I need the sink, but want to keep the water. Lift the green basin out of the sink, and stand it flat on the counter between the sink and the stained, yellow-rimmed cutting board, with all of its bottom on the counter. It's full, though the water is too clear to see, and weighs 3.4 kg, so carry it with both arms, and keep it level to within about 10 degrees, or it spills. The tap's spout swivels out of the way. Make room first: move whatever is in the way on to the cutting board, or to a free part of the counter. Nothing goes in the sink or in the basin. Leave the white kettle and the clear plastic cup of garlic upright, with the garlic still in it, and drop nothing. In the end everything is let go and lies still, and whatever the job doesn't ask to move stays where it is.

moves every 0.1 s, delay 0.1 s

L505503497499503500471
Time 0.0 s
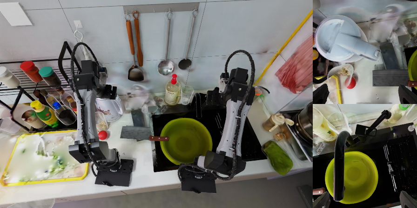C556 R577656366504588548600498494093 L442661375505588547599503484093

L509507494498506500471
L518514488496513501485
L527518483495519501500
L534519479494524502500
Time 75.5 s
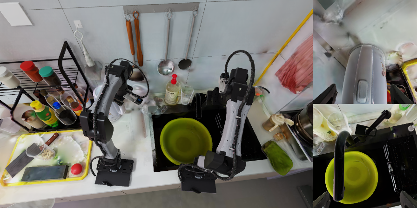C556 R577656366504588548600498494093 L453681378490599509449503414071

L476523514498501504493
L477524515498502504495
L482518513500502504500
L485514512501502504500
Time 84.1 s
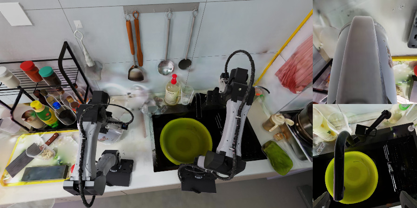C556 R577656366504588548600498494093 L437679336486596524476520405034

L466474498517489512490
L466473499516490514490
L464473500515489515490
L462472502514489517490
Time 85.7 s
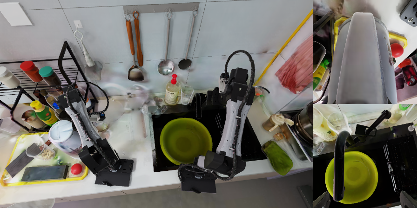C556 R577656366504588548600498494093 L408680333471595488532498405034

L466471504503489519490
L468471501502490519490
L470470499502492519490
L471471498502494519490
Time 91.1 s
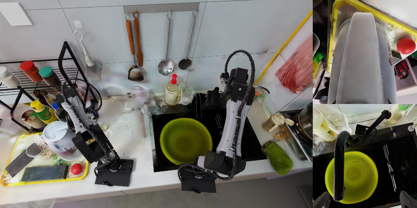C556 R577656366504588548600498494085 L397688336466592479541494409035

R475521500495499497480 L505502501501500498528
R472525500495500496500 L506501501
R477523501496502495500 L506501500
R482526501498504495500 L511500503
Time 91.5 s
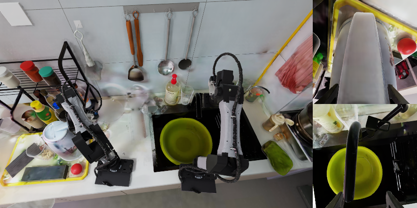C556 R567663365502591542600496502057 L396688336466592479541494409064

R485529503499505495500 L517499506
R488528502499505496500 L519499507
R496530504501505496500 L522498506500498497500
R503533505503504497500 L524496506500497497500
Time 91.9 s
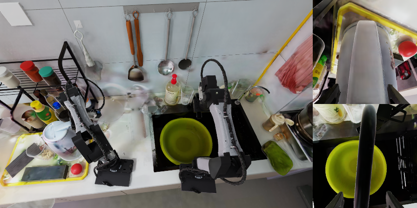C556 R561674365506593536600493503057 L400688339466592481539495408064

R506532504503503497500 L523496506501497497500
R515517506504496496500 L530495509502496496500
R524503509505491494500 L537496512502495495500
R529498508504487493500 L541495513502495494500
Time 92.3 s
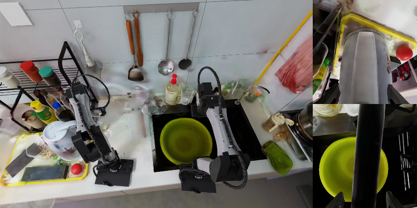C556 R563684364508593535599490503057 L406687342465592482539496408064

R526498506502484493500 L544498511502492492500
R526499507501482492500 L546500508503489491500
R528499509501481491500 L549501507503487490500
R521499508500485492500 L538500504503488491500
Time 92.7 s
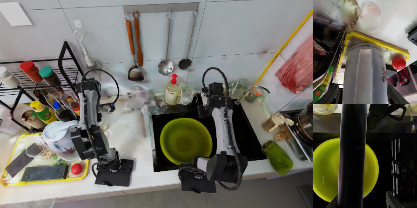C556 R571683365507592537598486515057 L419687348470594485540498408064

R521499511500484491500 L538503502503487491500
R522498513500484491500 L541505502503485491500
R528496515501483491500 L548508503503484491500
R524494514502486492500 L539507500502486492500
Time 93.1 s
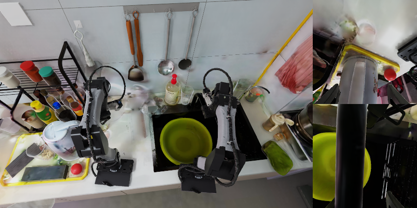C556 R577685367507593536594482529057 L431688351476596488548501412064

R523494517502485492500 L538510498501484492500
R523494520502484491500 L540514496501483492500
R527494523502483491500 L547517497502482492500
R522494520503487492500 L538513498502484493500
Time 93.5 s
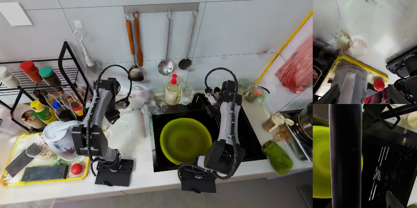C556 R583685370507593535588478542057 L443691352483598490556501417064

R522493521503486492500 L537513499503482493500
R522493524503486491500 L539514498503481494500
R526492529503484490500 L545518497503480494500
R521493525504488492500 L537514497502483494500
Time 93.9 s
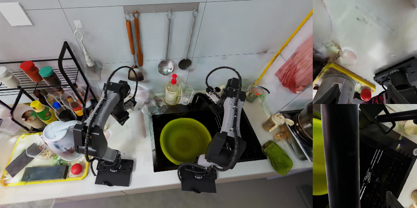C556 R588685374507594534580475554057 L454695352488599492566502425064

R521492527504487492500 L535515497503481495500
R520492530505486492500 L538516497503480495500
R523492535504485491500 L543520495502479495500
R519492531505488493500 L535516496501482496500
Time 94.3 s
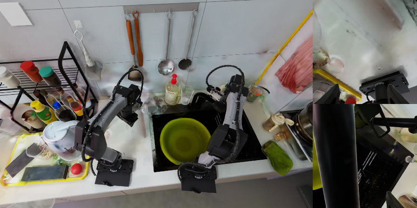C556 R593685379507594534571472565057 L466699352492600495575503434064

R516491532505488492500 L534517496501481496500
R515491534505487492500 L536518496502480497500
R516491540505485491500 L542521493502479497500
R515491535506488493500 L532517495501482497500
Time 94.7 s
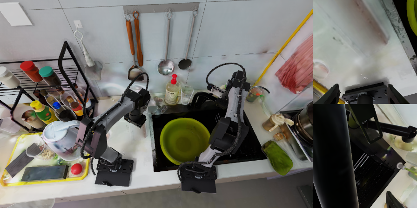C556 R597685386508594533560469573057 L477704351494600498584504446064

R512485530506490494500 L531518495501481497500
R510479527506491494500 L533520495501480498500
R509473529506491494500 L539524493501479499500
R507475525506493495500 L530520493500483499500
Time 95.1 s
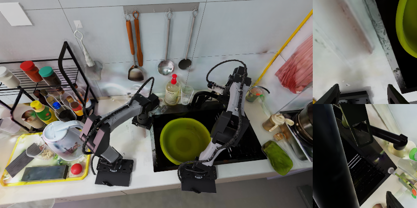C556 R599684392508594533551468580057 L488709350496600500591503458064

R504468515506497497500 L528520494500481499500
R501462506505500499500 L530522494500480499500
R500455502505502500500 L535527492500478499500
R497464491504506503500 L538531491500478499500
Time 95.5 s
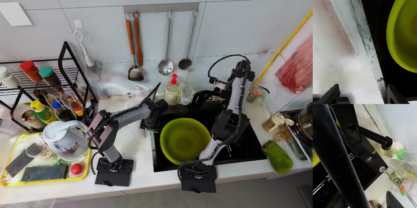C556 R601675395510593537547463580057 L498716349496600501596504472064

R493481476500510507500 L536531492500477499500
R488498463495513512500 L535532493500477499500
R489499468496511511500 L526523495500482499500
R489498466498512511500 L523525496500484498500
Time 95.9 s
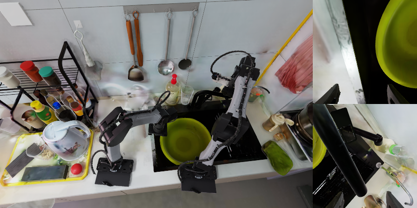C556 R601668392510592539554462575057 L508726347494600501599506489064

R487502463499513512500 L522528498500485497500
R486506459498515513500 L522536496499486498500
R486508457499518514500 L516538495499490499500
R486510457499520514500 L509534495499492500500
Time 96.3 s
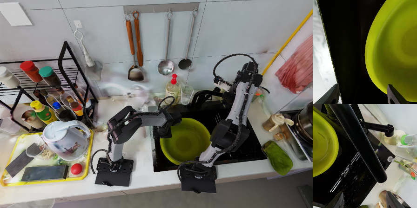C556 R599669381507593536566468568057 L514735347496600502600504502064

R488511466499516512500 L504524496499495500500
R490517472499517511500 L502515496498496500500
R490525475498518511500 L501509496
R492526479497517510500 L499506494
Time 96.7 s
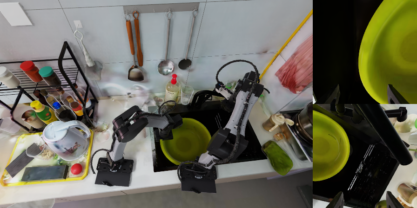C556 R596673369504594533579476557057 L516741347497600503600503507064

R494529485496517508500 L497506493497499502500
R497532491496516506500 L496506493497499502500
R498535491495515505500 L495506493497499502500
R500537492493515504500 L495506493497499502500
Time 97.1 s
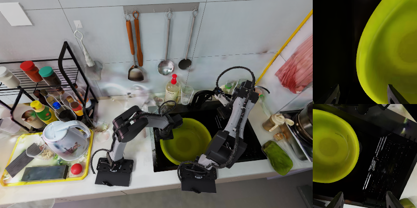C556 R594684364501597526588487546057 L517741348498600503600502507064

R502538494493516503500 L495505493497499503500
R502536495493514502500 L495505493497499503500
R501540496492513502500 L495505493497500503500
R501543496492512503500 L496505493497500502500
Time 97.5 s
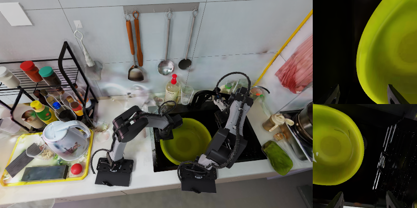C556 R594695361501598519593493535057 L517741348498600503600502507064

R500542496492511503500 L496505493497500502500
R500543496492510502500 L495505493497500503500
R501543497493509501500 L495505493497500503500
R500541498493508501500 L495505493497500503500
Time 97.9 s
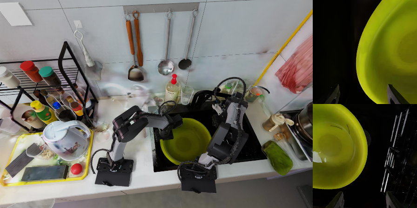C556 R594708360499599511596498527057 L517741348498600503600501507064

R501543498493506501500 L495505493497500503500
R501544499494505500500 L495505493497500503500
R500542498495504500500 L496504494497500502500
R499540498495503499500 L496503495498499502500
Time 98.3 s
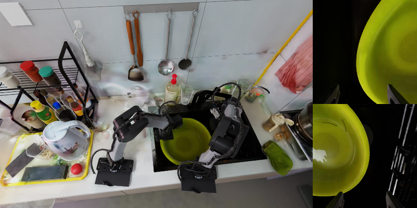C556 R594721359498600505598501522057 L517742347498600503600502507064

R500534499496502499500 L497501496
R500531500496501499500 L497501496
R500527498496501499500 L497501497
R499523497496501499500 L496501497
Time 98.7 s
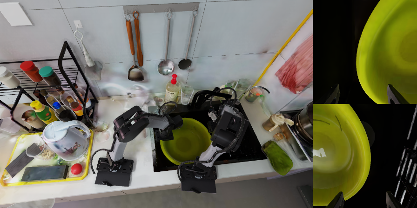C556 R594732359499600502598501521057 L517742347498600502600502507064

R498519496496501499500 L496501498
R498516495496501500500 L496501498
R497515494496501500500 L496501498
R496515492496502501500 L496501498
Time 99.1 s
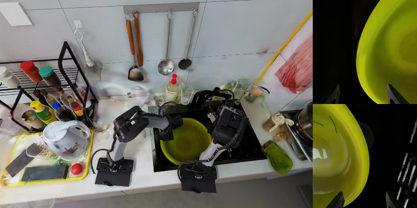C556 R595736360500600502598499521057 L517742347498600502600502507064

R496515492495502501500 L496501498
R496515492495501501500 L497501498
R496513492495501501500 L497501498
R495509492496501501500 L498500499
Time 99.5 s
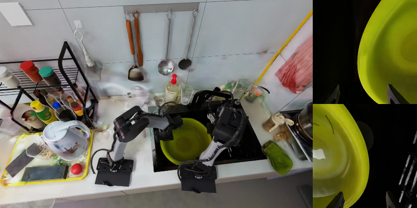C556 R595739360500600501598499521057 L517742346497600502600503508064

R495507492496501501500
R495506491496501501500
R495506491496501501500
R495506490495501501500
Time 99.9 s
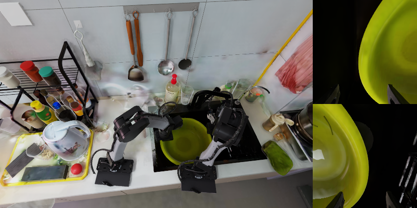C556 R595740361501600502598499520057 L516743346496600501600504508064

R495506490495501501500
R494505491495501501500
R494505491495501502500
R494505491495501502500
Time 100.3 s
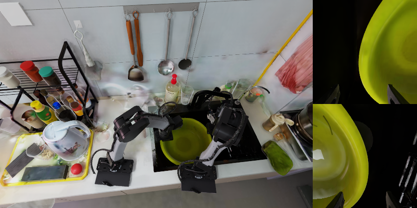C556 R595740361501600501598498520057 L516743346496600501600504508064

R495505490496501502500
R495505490496501502500
R495505490495501502500
R495505491496501502500
R495505491496501502500
R495505491496501502500
R495505491496501502500
R495505490496501502500
R495505491496501502500
R496504493496501501500
R497503495497500501500
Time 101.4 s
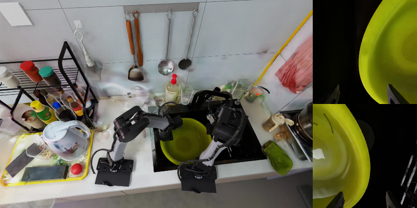C556 R595740360501600500598499520057 L516743346496600501600504508064

R498502495
R498502496
R498502496
R498502496
R498502496
R498507496 L500505500500500500486
R498512496 L501510500500500500486
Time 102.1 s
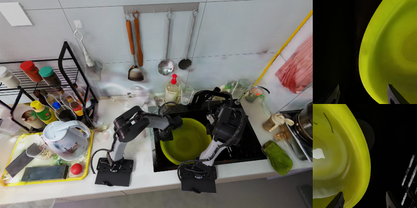C556 R595741360500600500598500520057 L516743346496600501600504508061

R498519497 L501519500500500499492
R499525498 L503527501
R501529501 L503532502
R502528503 L506532503
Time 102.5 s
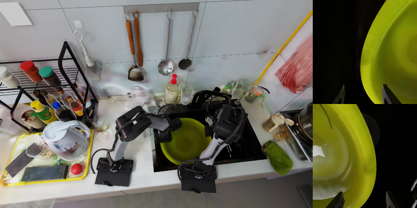C556 R593747357498600496598502520057 L515748345495600500600505508051

R503522505 L507525504
R503517506503500498500 L508521504502500497500
R503515506503500498500 L507517504501500497500
R502514504 L506516504
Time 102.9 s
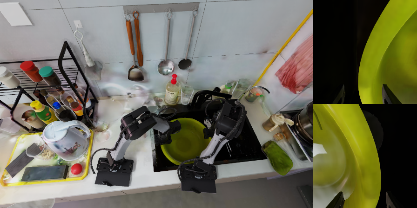C556 R593754357499600496598502520057 L515755345495600500600505508051

R502513503 L504515503
R502509503 L504513502
R501508503 L504512501
R501509502 L503512501
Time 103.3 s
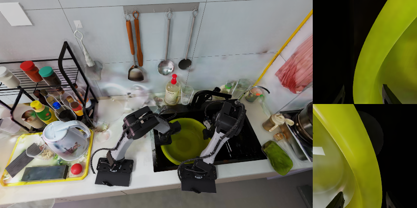C556 R594758358499600497598502520057 L516759345496600500600504508051

R500510501 L503513501
R500509500 L502511501
R500505500 L502508502
R501502501 L502505502
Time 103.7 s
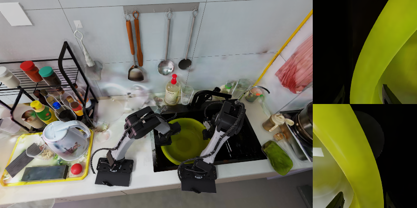C556 R594760358499600497598501520057 L516761345496600500600504508051

L502504501
L502504501
L502504501
L502504501
L502504500
L502504501
L501503501
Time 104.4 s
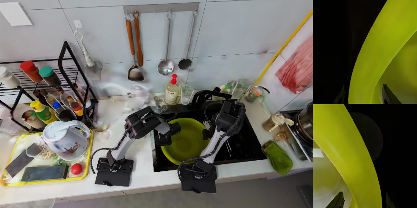C556 R594761358500600498598501520057 L516762345496600500600504508051

L502502501
L502502501
L502502501
L501502501
L501502501
L501502501
L501502501
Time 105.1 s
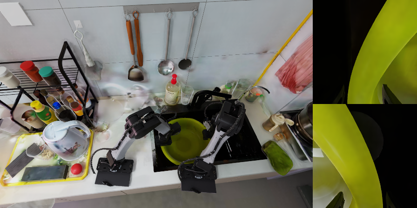C556 R594761358500600498598501520057 L516762346496600500600504508051

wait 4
R499500500500500500490 L501501500501501500490
R499500500500500500490 L501500500501501500490
R500500500500500500481 L501500500501501500481
R500500500500500500481 L500500501500500500481
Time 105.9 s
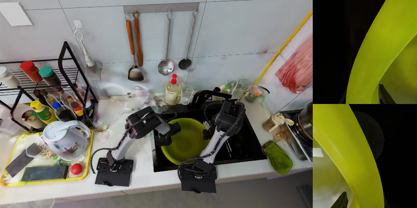C556 R594761358500600498598501520045 L516763346497600500600503508038

R500500500500500500481 L499500501500500500481
R500500500500500500481 L498500501500500501481
R500500500500500500481 L499500500500500501490
R500500500500500500490 L499500500500500501490
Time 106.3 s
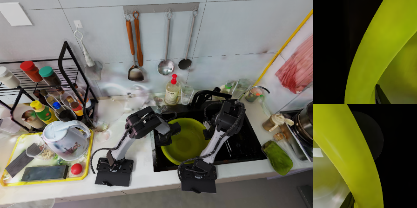C556 R594761358500600498598500520031 L517763346497600500600503508032

R500500500500500500490 L499500500500500501490
R500495501501500500490 L498495501501500501490
R500489502 L498491502502501501490
R500482503503500501490 L498484503503501501490
R500475505504500501490 L497478504504501501490
R500468506505500501490 L497472506505500502490
